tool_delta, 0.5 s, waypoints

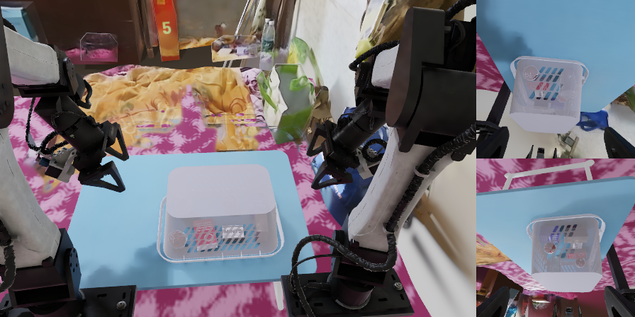R 183 487 513, -45 89 5, -4 4 -100, 93. L -220 491 491, 46 89 4, -17 4 98, 93. Camera 666, 3 67 74, 100 -4 0

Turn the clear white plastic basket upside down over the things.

done
